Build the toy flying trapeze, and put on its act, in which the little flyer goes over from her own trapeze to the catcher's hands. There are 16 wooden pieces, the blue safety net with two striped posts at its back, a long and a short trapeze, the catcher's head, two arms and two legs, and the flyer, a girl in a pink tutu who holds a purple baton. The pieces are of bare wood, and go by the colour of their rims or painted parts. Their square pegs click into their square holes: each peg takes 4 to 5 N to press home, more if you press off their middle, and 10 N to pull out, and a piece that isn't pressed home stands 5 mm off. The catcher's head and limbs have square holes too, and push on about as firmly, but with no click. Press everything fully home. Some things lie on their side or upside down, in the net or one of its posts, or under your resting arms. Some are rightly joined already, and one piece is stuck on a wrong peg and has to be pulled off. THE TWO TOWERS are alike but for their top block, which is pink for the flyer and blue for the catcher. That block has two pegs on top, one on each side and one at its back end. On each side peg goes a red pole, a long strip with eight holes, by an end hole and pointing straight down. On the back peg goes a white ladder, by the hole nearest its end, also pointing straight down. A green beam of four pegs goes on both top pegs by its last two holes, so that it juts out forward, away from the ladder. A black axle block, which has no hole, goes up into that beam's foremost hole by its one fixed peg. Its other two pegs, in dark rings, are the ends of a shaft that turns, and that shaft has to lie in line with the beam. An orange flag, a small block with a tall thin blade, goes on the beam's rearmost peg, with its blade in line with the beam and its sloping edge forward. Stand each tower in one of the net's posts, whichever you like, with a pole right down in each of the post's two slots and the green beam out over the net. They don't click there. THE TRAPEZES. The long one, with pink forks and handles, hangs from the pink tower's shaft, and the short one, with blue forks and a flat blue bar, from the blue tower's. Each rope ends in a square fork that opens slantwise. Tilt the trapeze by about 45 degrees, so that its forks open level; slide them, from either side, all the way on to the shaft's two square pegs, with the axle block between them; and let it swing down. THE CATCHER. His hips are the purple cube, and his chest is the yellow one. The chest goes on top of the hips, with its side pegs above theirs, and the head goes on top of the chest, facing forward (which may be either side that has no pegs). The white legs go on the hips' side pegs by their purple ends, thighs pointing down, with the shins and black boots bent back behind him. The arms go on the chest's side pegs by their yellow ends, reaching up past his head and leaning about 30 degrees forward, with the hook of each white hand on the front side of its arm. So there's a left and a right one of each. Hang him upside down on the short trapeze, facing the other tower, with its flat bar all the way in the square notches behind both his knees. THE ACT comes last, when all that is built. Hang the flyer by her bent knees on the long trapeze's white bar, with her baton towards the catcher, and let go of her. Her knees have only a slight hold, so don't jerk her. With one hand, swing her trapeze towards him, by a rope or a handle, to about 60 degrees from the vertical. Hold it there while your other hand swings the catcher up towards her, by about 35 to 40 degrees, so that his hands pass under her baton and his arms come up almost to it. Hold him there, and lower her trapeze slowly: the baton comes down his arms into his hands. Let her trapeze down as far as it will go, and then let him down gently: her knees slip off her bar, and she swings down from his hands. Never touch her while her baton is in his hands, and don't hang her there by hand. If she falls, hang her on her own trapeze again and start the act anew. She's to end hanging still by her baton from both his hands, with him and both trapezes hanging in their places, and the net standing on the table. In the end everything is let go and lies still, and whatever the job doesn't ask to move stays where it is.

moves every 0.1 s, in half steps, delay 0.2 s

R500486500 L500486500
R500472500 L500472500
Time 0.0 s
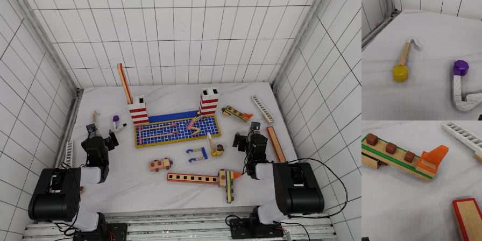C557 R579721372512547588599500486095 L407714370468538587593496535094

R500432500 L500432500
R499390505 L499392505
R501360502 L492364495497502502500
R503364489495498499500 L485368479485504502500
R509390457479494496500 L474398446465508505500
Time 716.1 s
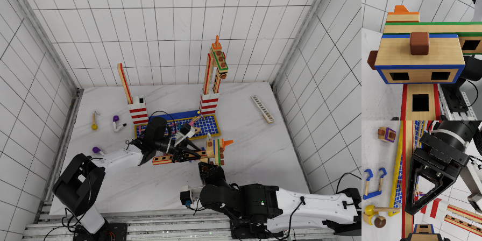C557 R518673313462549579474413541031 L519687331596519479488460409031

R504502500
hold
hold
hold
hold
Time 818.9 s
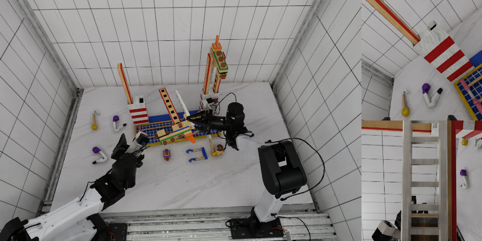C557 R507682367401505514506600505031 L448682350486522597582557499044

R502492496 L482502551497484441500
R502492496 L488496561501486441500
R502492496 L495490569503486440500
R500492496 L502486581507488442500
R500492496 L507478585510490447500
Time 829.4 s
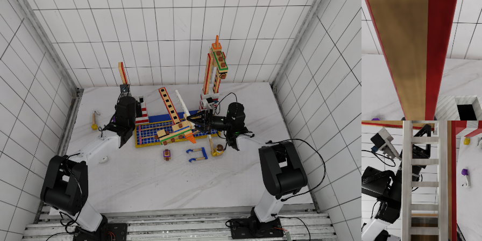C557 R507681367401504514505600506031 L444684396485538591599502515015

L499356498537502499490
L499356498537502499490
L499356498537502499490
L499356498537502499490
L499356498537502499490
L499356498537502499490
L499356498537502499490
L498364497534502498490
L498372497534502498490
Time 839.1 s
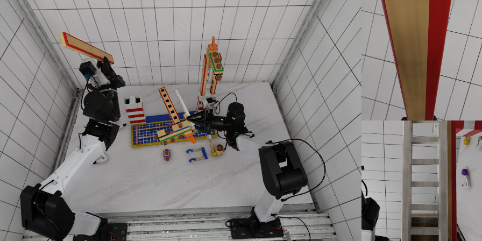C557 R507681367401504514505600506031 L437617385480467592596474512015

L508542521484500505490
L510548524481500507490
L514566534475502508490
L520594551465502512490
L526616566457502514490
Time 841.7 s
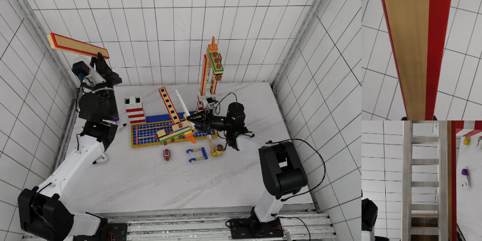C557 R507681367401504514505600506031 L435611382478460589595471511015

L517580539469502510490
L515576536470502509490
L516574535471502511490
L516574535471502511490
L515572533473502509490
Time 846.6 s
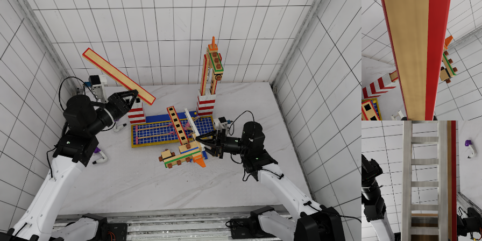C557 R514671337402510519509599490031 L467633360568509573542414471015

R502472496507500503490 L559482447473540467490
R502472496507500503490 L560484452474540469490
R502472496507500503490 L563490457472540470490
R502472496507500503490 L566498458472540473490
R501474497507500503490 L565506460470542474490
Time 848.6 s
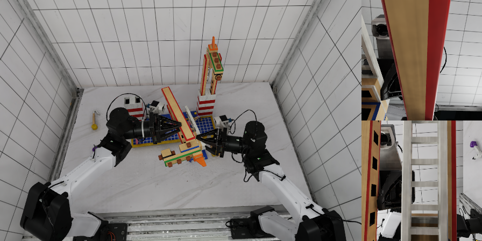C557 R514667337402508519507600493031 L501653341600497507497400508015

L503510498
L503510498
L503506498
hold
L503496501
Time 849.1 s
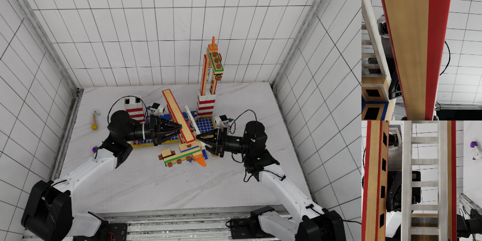C557 R514667337402508519507600494031 L501655340600497506496400507015

L503496501
L503496501
hold
hold
hold
hold
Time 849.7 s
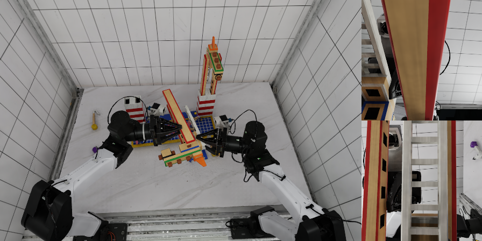C557 R514667337402508519507600494031 L501654340600497506496400507015

hold
hold
hold
R502494499499496503490 L500500500
R502488499499492505490
R503484501497492507490
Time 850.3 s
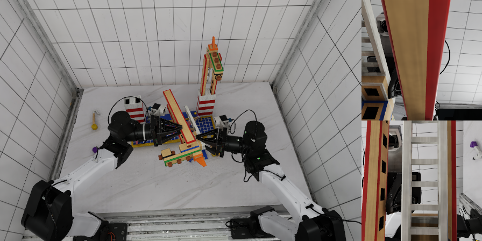C557 R514667337402508519507600493031 L501654340600496506496400508015

R503478501498490508490
R502474499500492507490
R500474500503496505490
R500476500
R500478500
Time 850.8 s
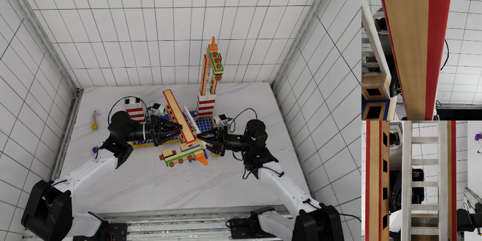C557 R515666337401505514504599490031 L501654340600496506496400507015

R501480502
R501482502
R500486500
R502490499
R502492499
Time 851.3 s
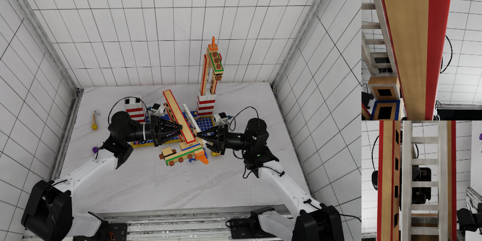C557 R514663337401504514503600492031 L501655340600496506496400508015

R502492499
R502492499
R503492501
R502494499
R502494499
R502496499
hold
R502496499
R502496499
R502496499
R502496499
R502496499
hold
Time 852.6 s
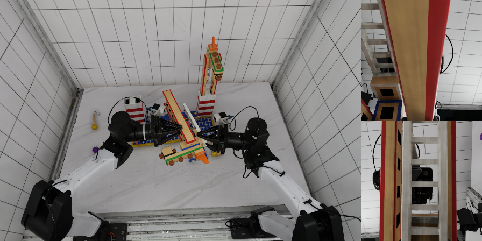C557 R514663337401504514503600492031 L501655340600496506496400508015

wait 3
R499500503
hold
R500498504
R500498504
R499498505
R499498505
R499498505
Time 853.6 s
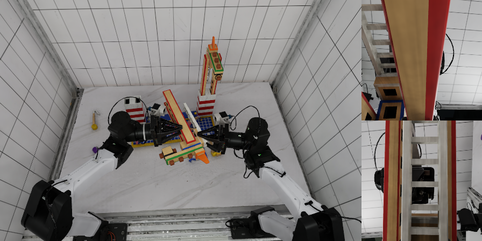C557 R515662337401504514503600492031 L501654340600496507496400508015

R499498505
R499498505
R499498505
R499494505501500502490 L500508500497502502490
R499490505504500502490 L500514500495502503490
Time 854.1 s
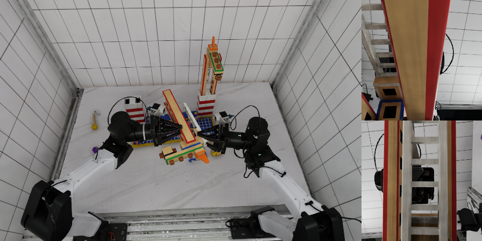C557 R515662337401504514503600491031 L501654340600496507495400507015

R499486505505500504490 L503518501493502504490
R500484504507500503490 L501522502491502505490
R500484504507500503490 L501522502491502505490
R499484505509500504490 L501522502491502505490
R498490504507498503490 L501516502495502503490
R498494504505498501490 L501510502
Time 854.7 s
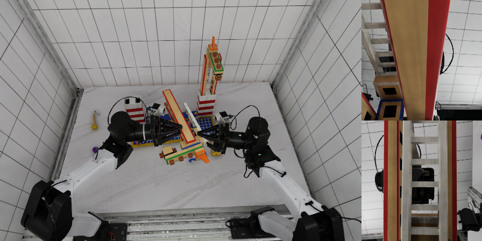C557 R515662337401504514503599490031 L501654340600496507495400507015

R498498504504498502490 L501504502498502501490
R498498504 L501502502
R498498504
R499498505
R498498504
R499498503
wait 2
R499490503505500501490 L501508502497502502490
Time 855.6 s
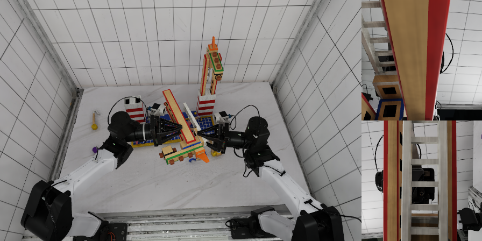C557 R515662337401504513502600491031 L501654340600496506496400507015

R499484503508500502490 L503516501495502503490
R499482503508500502490 L502520503493500504490
R500480500509500504490 L501524506491500505490
R500480500509498504490 L500524507491498505490
R499480498511498503490 L501524506491498505490
R499480498511498503490 L501524506491498505490
R498480497509498504490 L501524509491498505490
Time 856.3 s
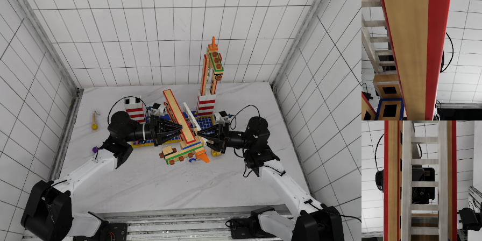C557 R515662337401503513502600491031 L501654340600496506496400507015

R500480496509498504490 L501524509491498505490
R500480496509496504490 L501524509491498505490
R499480494511496503490 L502526511491496505490
R499480494511496503490 L502526511491496505490
R499480494509496504490 L500526512491496505490
R499480494509496504490 L500526512491496505490
R500480496509498504490 L502528508491498505490
R500478500511500503490 L502530503490500506490
R500476500511500503490 L504534502490502506490
R499474503511502503490 L504536500488502507490
R499474503511502503490 L504536500488502507490
R499474503511502503490 L503536501488502507490
R499478503509500504490 L502530503490502506490
R499484503508500502490 L502524503493500504490
R499488503505500501490 L501518502495500503490
R499492503 L501512502
R499496503503502501490 L499506503498500501490
R500496504 L499504503
R500496504 L501504502
R499498503 L501504502
R499496503 L501504502
R499496503 L501504502
R499496503 L501504502
R499496503 L501504502
R499496503 L501504502
R499496503 L501504502
L501504502
L501506502
L501506502
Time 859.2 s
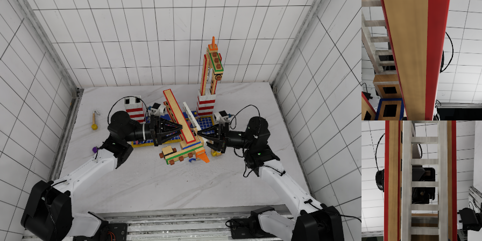C557 R515661337401503513502600492031 L501653340600496506495400507015

L501506502
L501506502
R500492500 L501514502497500502490
R500486500504502502490 L503520501493500504490
R500482496505498501490 L501524506493498504490
R499480491507496503490 L500528512491496505490
R498480489508496502490 L499528514491494505490
R499478487508494502490 L500528516491494505490
R499478487508494502490 L499528517491492505490
R500478484508492502490 L498530520491490505490
R498478482508492502490 L497530523491490505490
R497476480509490504490 L497530523491490505490
R498476478509490504490 L497530525490488506490
R497476476509488504490 L495530526490488506490
R497476476511488503490 L495532526490488506490
R498476478511490503490 L496530524491488505490
R499476487508494502490 L498532515491492505490
R500476493508498502490 L501534506490498506490
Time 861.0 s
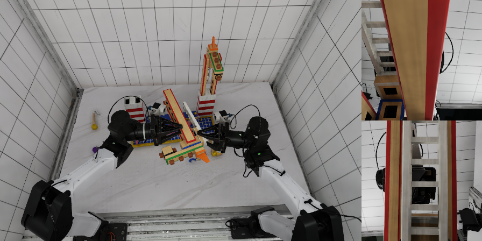C557 R515661338401503513502600493031 L501654340600496506496400507015

R502474499508500502490 L503536501490500506490
R502474503508504502490 L504538495490504506490
R503474501508502502490 L503538498490502506490
R502474499508502502490 L502538499490502506490
R502478499507502503490 L500530500491500505490
R501482497504500502490 L500524500493500504490
R501488497 L499516498497500502490
R501494497500500500490 L497506499
R501498497 L497502499502498499490
R501500497 L498500497
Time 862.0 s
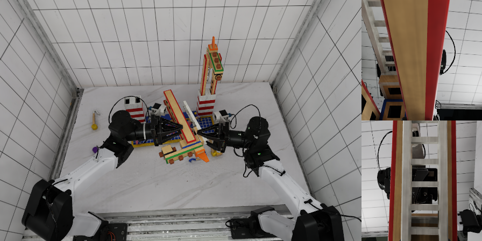C557 R515661338401502514501600493031 L501654340600497506496400509015

hold
hold
hold
hold
hold
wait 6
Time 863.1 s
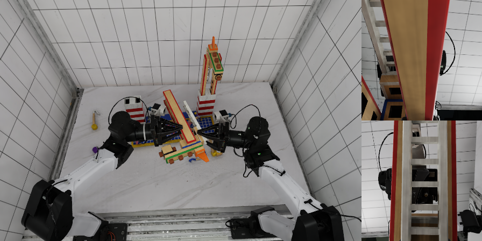C557 R515660338401502514501600493031 L501654340600496507496400508015

hold
R502476499507500503490 L502524499493504507490
R501452502513500506490 L503550498484506512490
R502436499520502506490 L506574494477508516490
R502418496527502509490 L506596491470510520490
R503418498527502509490 L506594491470510520490
R503416498530502510490 L506590494472510519490
R503416498530502510490 L506586494472510519490
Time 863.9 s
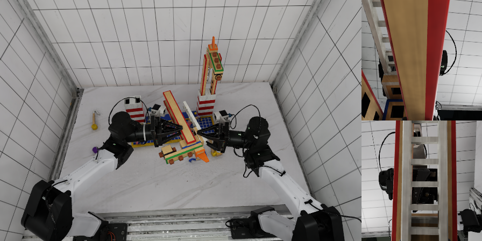C557 R514661338401503514502600492031 L501655340600497507496400509015

R503416498530502510490 L506586494472510519490
R502432499524502509490 L504566495479508515490
R501444502519502507490 L503550498484506512490
R501452502515502505490 L503538498489506509490
R499460503512502504490 L503530498491504508490
R499460503512502504490 L503532498491504508490
R500466504511500503490 L502524499493504507490
R500470504509500504490 L502516499495504503490
R500474504507500503490 L502510499
R500478504 L502506499498504501490
R500484504503500501490 L502500499500502500490
R499488505 L502494499502502499490
R499488505 L502492499
R499488505 L500492500
R499488505 L500492500
R499488505 L502492499
R500490504 L502494499
R500490504 L502494499
R500494504
R500496504
R500496504
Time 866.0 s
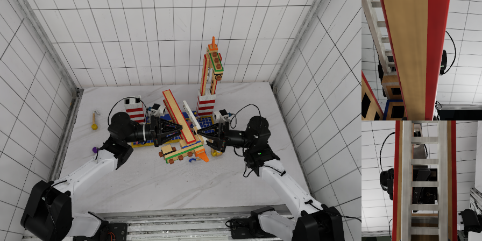C557 R514660338401502514501600493031 L501654340600496507495400507015

R500496504
R500496504
R500496504
R500498504
hold
L502506499
L500506500
L500506500
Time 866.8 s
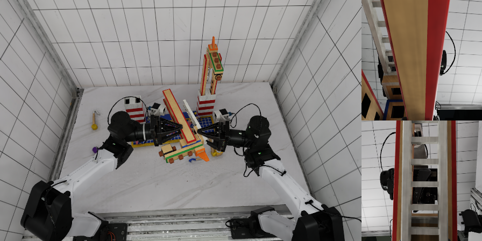C557 R514659338401502514501600494031 L501653340600496507495400507015

L502506499
L502504499
L501504497
L502504499
R500478500504502502490 L503530498494504506490
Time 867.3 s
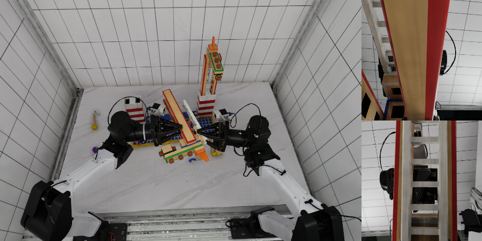C557 R514659338401502513501600493031 L501654340600496507496400508015

R502454499510502505490 L505558497488506512490
R502436496515502509490 L506584494480508517490
R503418493522502513490 L506612491474512523490
R503420493522502513490 L506610491474510523490
R503420493523502511490 L506608491476510522490
R503420493525502510490 L505610490476510522490
R503420493525502510490 L505610492474510523490
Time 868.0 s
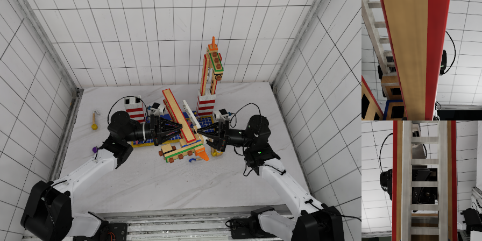C557 R514659338401502513501600491031 L501653340600496507495400507015

R504414491533502512490 L505612492470510523490
R504406491541502513490 L505614492465510524490
R504406491541502513490 L505614492465510524490
R504408491539502514490 L505614492465510524490
R504412491538502512490 L505620490463510525490
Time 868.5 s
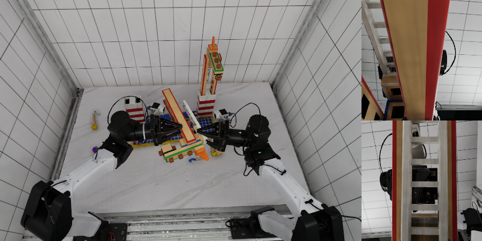C557 R514659338401502514501600491031 L501653340600496507496400507015

R503418489535502511490 L506624487462512526490
R504418491535502511490 L506624487462512526490
R504418491535502511490 L504624488463512525490
R504408488543502513490 L504628488456510524490
R505398485552502513490 L504632488450510526490
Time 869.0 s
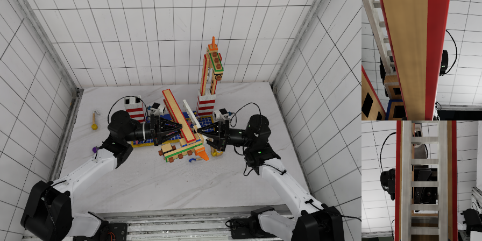C557 R514659338401502513501600491031 L501654340600496507496400508015

R505398485552502513490 L504632488450510526490
R505400485552502513490 L504632488450510526490
R505412490536502513490 L505620490465510524490
R503424493522502513490 L505606490478510521490
R503424493523502511490 L505606490478510521490
R505424492525502510490 L505608490478510521490
R503438493521502508490 L505586492482508516490
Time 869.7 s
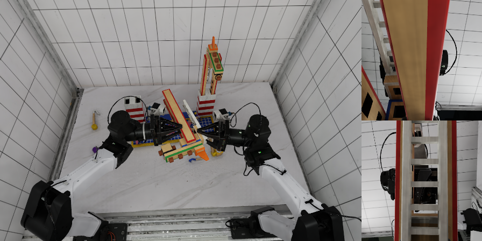C557 R514659338401502513501600491031 L501654340600496507496400508015

R502452496519502507490 L504568495487506513490
R501462497515502505490 L502554496489506509490
R501468497512502504490 L503544498491504508490
R501468497512502504490 L503546498491504508490
R502474499512502504490 L502538496493504507490
R502480499511502503490 L502532499494504506490
R500484500508500502490 L501524497496504505490
R500488500508500502490 L501520497497502502490
R500492500505500501490 L501514497
R500496500 L501506497500502500490
R500498500 L499502498
hold
L501504497
L501504497
L501504497
L501504497
L501504497
L501504497
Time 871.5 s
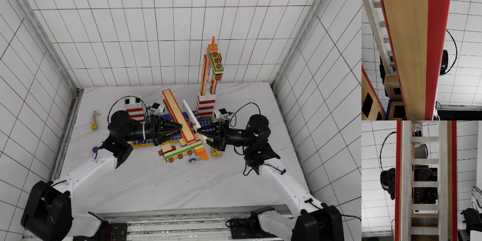C557 R514659338401502513501600492031 L501654340600496507496400508015

L501506497
L501506497
L501506497
L501506497
L501506497
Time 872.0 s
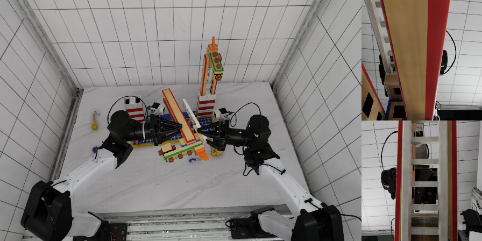C557 R514658338401501513500600493031 L501653340600496507496400507015

L499506498
L500506500498502501523
L501506497498502501523
L502506499498500501519
R500510496493500497490 L499500510502494499500
